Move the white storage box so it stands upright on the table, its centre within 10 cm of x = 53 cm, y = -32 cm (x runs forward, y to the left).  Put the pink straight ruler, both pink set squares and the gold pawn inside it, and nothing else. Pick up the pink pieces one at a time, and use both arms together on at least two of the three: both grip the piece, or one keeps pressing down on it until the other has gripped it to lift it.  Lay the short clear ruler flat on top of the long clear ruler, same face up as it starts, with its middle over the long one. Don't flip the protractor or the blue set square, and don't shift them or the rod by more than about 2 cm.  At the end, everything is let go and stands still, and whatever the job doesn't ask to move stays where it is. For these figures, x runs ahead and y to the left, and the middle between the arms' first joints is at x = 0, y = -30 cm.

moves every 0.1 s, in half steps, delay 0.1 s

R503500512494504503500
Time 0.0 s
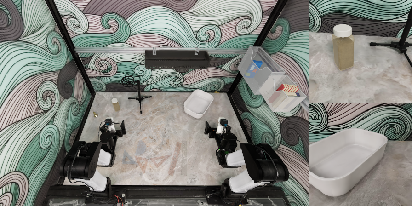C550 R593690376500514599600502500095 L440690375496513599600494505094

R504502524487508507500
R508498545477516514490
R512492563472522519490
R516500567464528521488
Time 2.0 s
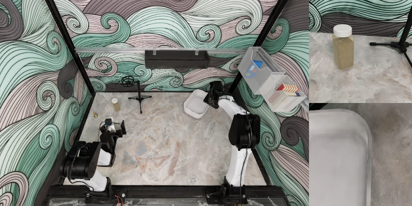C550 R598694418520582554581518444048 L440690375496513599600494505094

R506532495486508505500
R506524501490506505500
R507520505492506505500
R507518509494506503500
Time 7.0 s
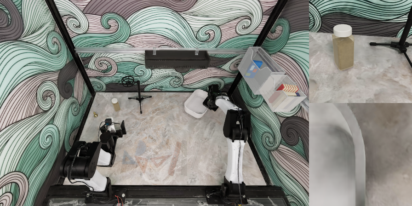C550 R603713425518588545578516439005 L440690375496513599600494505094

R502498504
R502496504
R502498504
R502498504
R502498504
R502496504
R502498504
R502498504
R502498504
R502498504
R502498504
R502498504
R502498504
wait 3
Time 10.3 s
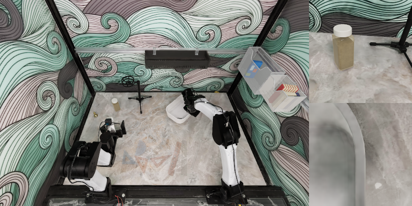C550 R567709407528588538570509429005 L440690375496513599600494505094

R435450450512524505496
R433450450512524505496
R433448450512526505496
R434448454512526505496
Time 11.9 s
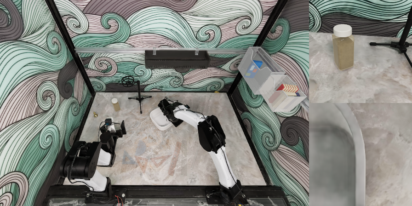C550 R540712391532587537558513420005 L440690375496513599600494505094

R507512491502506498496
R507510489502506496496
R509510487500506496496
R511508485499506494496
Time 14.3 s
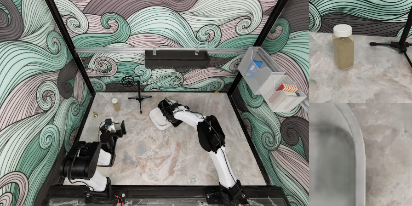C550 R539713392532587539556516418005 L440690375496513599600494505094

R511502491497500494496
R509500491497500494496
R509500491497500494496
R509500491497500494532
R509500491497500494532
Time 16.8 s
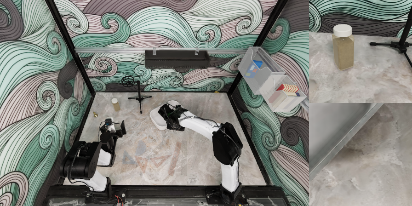C550 R537699372522589540597485479040 L440690375496513599600494505094

R457474470491440507500
R459476470491440507500
R461476467491440507500
R459476466491440507500
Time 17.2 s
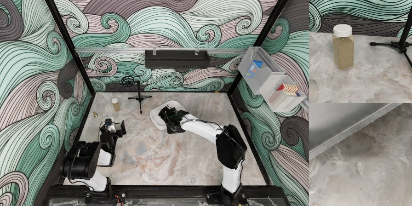C550 R535700367516591539598480506040 L440690375496513599600494505094

R459474466491440507500
R457474466491440509500
R459476464491440507500
R461476463489438507500
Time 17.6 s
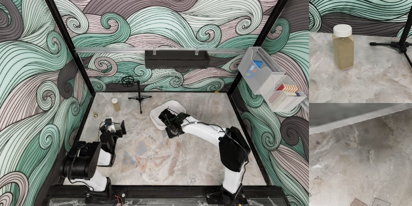C550 R532700362510593535592477533040 L440690375496513599600494505094

R459476464489438507500
R460478461489438507500
R462478457489440507505
R464480455487440507505
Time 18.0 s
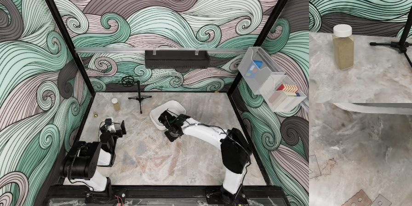C550 R530701357505595531579477557041 L440690375496513599600494505094

R464478455487440507500
R468478455484440505500
R467478451484440505500
R467480451484440503500
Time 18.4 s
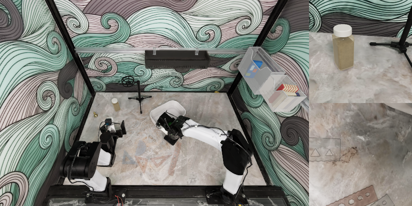C550 R527702352502597526560478577044 L440690375496513599600494505094

R467478451484438505500
R467478451484440505500
R467478451484440505500
R466478451484440505500
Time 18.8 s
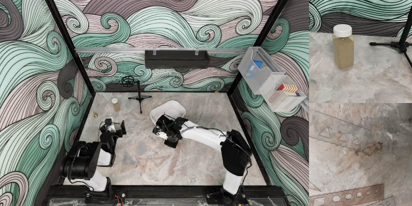C550 R526702347502598520537481591044 L440690375496513599600494505094

R466478451482440506500
R464478453482440506500
R464480455482440506500
R464484453480442504500
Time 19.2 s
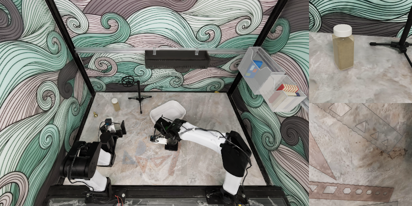C550 R524702341502599514510486598044 L440690375496513599600494505094

R466492453480442502505
R468498455478442502505
R470502456478442502500
R472502460478442502500
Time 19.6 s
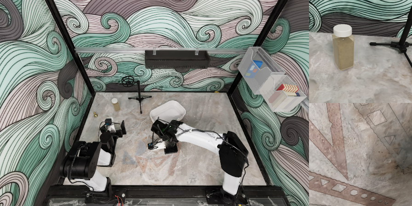C550 R522703337503600509484491598049 L440690375496513599600494505094

R473508464480454504500
R475512468483468508500
R475512472485480509500
R478512474487488509500
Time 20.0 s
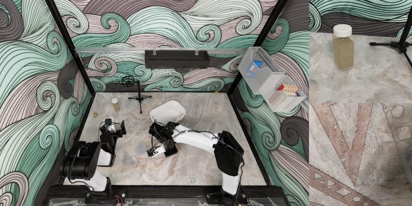C550 R520705334506600505465497593049 L440690375496513599600494505094

R480516474487490509500
R480520474487492509500
R480520476487492509500
R480518476487492511500
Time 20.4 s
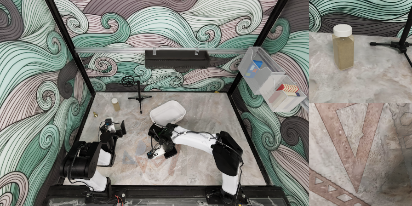C550 R520708333507600505461498592049 L440690375496513599600494505094

R480512478487494511500
R480506478487494511500
R478500480489496511500
R480500480489496511500
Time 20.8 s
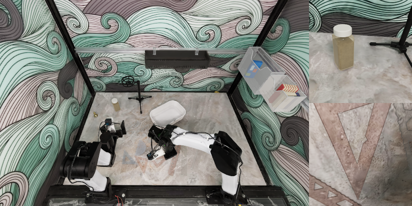C550 R520710332507600505460498592049 L440690375496513599600494505094

R482500480487496511500
R484500481487496509500
R484500481487496509500
R484500481487498509500
R484498481487498509500
R484498481487498511500
R484498481487498511500
R484498481487498511500
R484498481487498511500
R484498481487498509500
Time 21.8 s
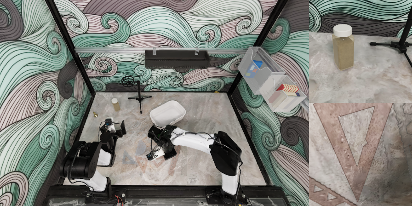C550 R519710332506600504460498591049 L440690375496513599600494505094

R486498483489498509500
R489498487493498507500
R491496489493498507500
R493498491494498505500
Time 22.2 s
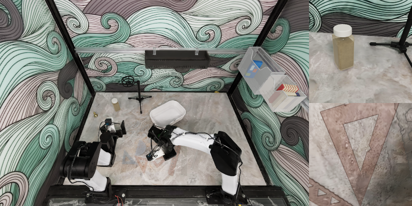C550 R518710331504600502459500591049 L440690375496513599600494505094

R493496491494498505500
R493496491494498505500
R493496491494498505500
R493496491494498505500
R493496491494498505500
R493498491494500505500
R493496493494500505500
R495496494
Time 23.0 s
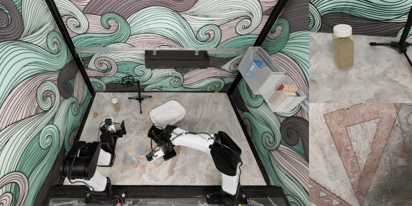C550 R518710330503600501459501591049 L440690375496513599600494505094

R496496496
R498496498
R498496498
R494516501500500504500
R492534503
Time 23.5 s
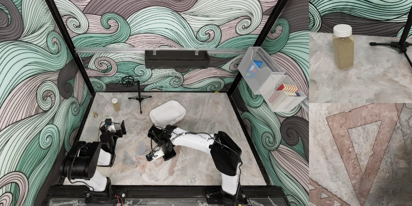C550 R518710330503600500459501591049 L440690375496513599600494505094

R492544503
R490542505
R490534505
R490526505
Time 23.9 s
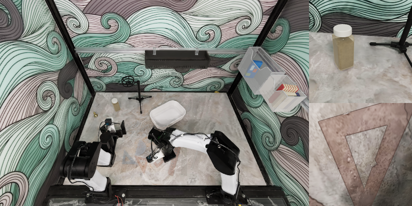C550 R518716330503600500459501591049 L440690375496513599600494505094

R492520503
R494518501
R496516500
R498514500
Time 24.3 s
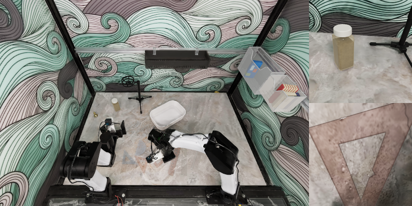C550 R517718330502600501459500591049 L440690375496513599600494505094

R498514500
R498516498
R500516498
R500516498
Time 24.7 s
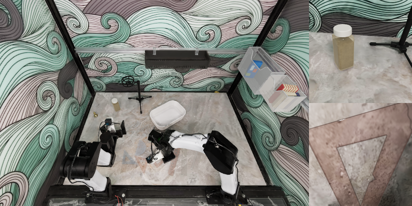C550 R517720330501600501459500591049 L440690375496513599600494505094

R502516498496500498500
R502518496
R504524496494500497500
R503528494493500495500
R503528494493500495500
R503528494493502495500
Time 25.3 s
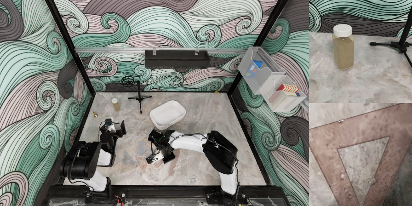C550 R517720330502600501458500591049 L440690375496513599600494505094

R505528493493502495500
R503528494493502495500
R503526494493502495500
R503528494494502497500
R505528493494502497500
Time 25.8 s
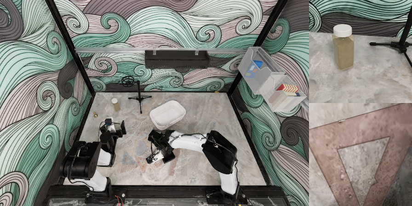C550 R517720330502600501458500591049 L440690375496513599600494505094

R505526493496502496500
R505528493493502495500
R507528491493502495495
R507528493493502495495
R505528493495502494495
R505528493495502494495
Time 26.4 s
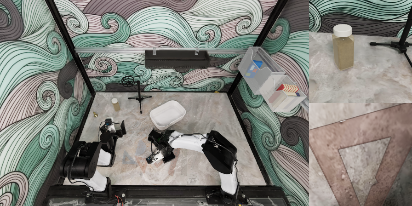C550 R517720330502600500458501591045 L440690375496513599600494505094

R507528493495502494495
R507528493495502494495
R507528493495502494495
R507530493495502494495
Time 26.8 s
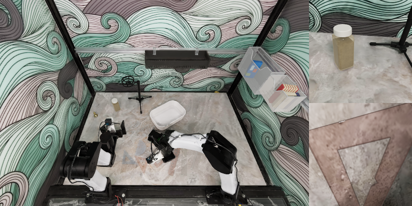C550 R517720330502600500458501591038 L440690375496513599600494505094

R507530493495502494495
R507530493495502494495
R509530493495502494495
R509530493495502494495
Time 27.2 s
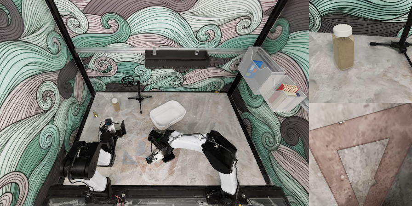C550 R517720330502600500458501591032 L440690375496513599600494505094

R509530493495502494495
R509530493495502494495
R509530493495502494495
R509530493495502494508
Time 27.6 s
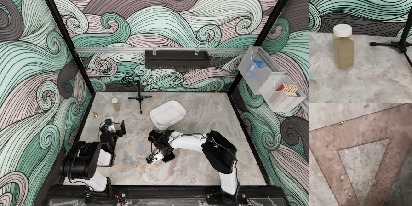C550 R517720330502600500458501591030 L440690375496513599600494505094

R509530493495502494500
R509530493495502494500
R504496498496502496500
R500462500498502498500
R499428510
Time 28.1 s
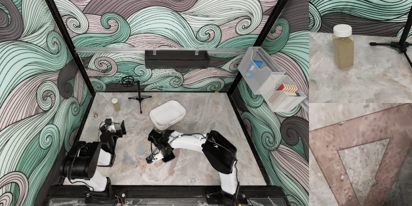C550 R517720330502600500458501591030 L440690375496513599600494505094

R498398518502500502500
R502388550509498507500
R517386579513498509500
R524402592517498509500
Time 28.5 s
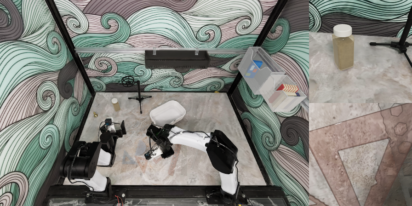C550 R516710334501600501458500591030 L440690375496513599600494505094

R524418592519496506500
R519430581517492507500
R515440581517492507500
R510450587517492507500
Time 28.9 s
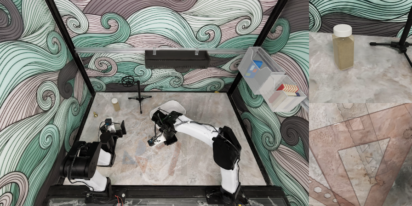C550 R518699349496600508458491590030 L440690375496513599600494505094

R512464591516494505500
R512482593514494503500
R510492593514494503500
R508492594514494503500
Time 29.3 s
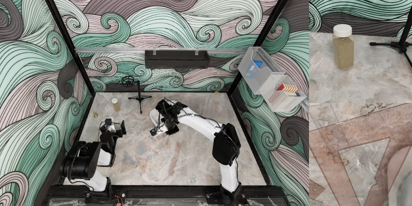C550 R520694362492599514457484589030 L440690375496513599600494505094

R507490598516494505500
R505486602519494506500
R503486602519494508500
R503488604519494508500
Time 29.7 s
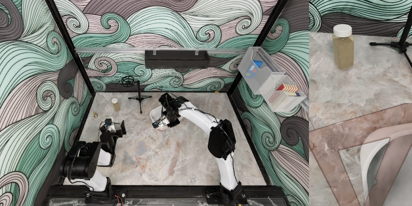C550 R522695376490598519456478587030 L440690375496513599600494505094

R501488604519494508500
R499488600519494508500
R499504597515494509500
R498520591511494507500
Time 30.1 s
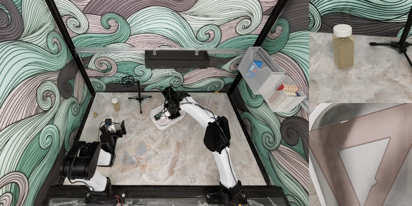C550 R524695391488596526455471584030 L440690375496513599600494505094

R497524575507494507500
R496544547500496502500
R494550521496496500500
R493550511494498501500
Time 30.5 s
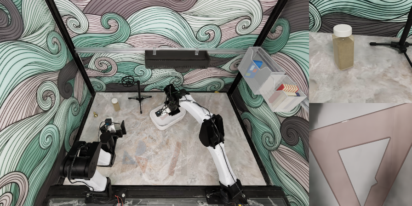C550 R525701401487595527454470584030 L440690375496513599600494505094

R491532513
R491530513498500502500
R489526513
R491524513500500502500
